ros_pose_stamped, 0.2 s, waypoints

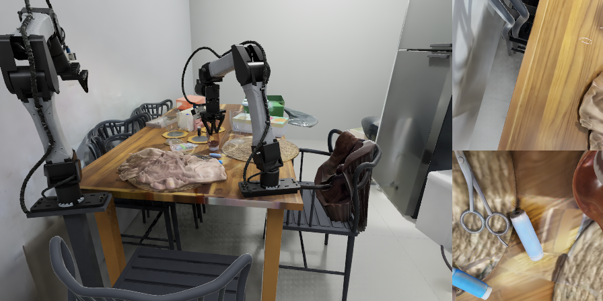R 314 -158 120, -2 0 -100, 71 -70 -1, 39. L 271 347 314, 46 -1 -89, 0 -100 2, 93. Camera -727 -57 451, 92 -14 -37, -15 -99 0
right_pose: {position: {x: 0.3144, y: -0.1582, z: 0.1199}, orientation: {x: -0.922, y: -0.386, z: 0.011, w: 0.002}}
right_gripper: {position: 0.0392}
left_pose: {position: {x: 0.2706, y: 0.3473, z: 0.3137}, orientation: {x: 0.971, y: 0.001, z: 0.238, w: 0.008}}
left_gripper: {position: 0.0932}

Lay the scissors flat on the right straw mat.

right_pose: {position: {x: 0.3173, y: -0.1265, z: 0.1229}, orientation: {x: -0.908, y: -0.419, z: 0.004, w: 0.003}}
right_gripper: {position: 0.0387}
left_pose: {position: {x: 0.2705, y: 0.3472, z: 0.3138}, orientation: {x: 0.971, y: 0.001, z: 0.238, w: 0.008}}
